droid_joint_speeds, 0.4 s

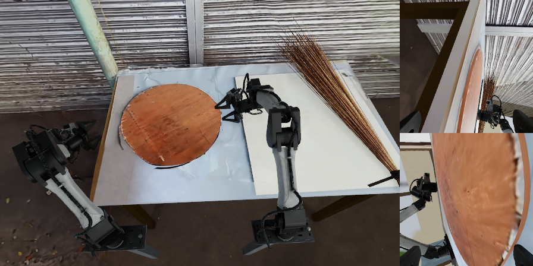R joints 3 149 124 -55 -65 10, 507 -120 51, 1 91 -41, -1 -41 -91, 94. L joints 37 130 65 25 67 -53, 455 453 30, 80 -55 -26, 22 -13 97, 94. Camera -123 -6 874, 54 -1 -84, -4 -100 -1

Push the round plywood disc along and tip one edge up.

[0.06, -0.02, -0.06, 0.16, -0.01, 0.14, 0.00, 0.00, 0.00, 0.00, 0.00, 0.00, 0.00, 0.00]
